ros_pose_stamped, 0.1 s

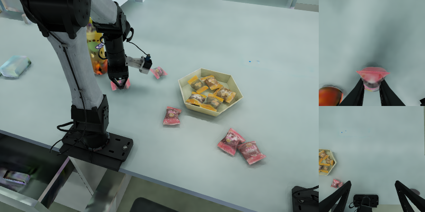R 271 -353 307, 45 1 -89, 2 -100 0, 95. L 247 353 21, -1 1 -100, -89 -45 1, 30. Camera -279 25 551, 64 22 -73, 32 -95 -1
right_pose: {position: {x: 0.2706, y: -0.3529, z: 0.3069}, orientation: {x: -0.973, y: -0.008, z: -0.232, w: 0.001}}
right_gripper: {position: 0.0945}
left_pose: {position: {x: 0.2467, y: 0.3532, z: 0.0212}, orientation: {x: 0.852, y: -0.523, z: -0.006, w: 0.000}}
left_gripper: {position: 0.0299}

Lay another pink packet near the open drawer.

right_pose: {position: {x: 0.2705, y: -0.3528, z: 0.3070}, orientation: {x: -0.973, y: -0.008, z: -0.232, w: 0.001}}
right_gripper: {position: 0.0946}
left_pose: {position: {x: 0.2460, y: 0.3519, z: 0.0212}, orientation: {x: 0.852, y: -0.523, z: -0.005, w: 0.001}}
left_gripper: {position: 0.0438}
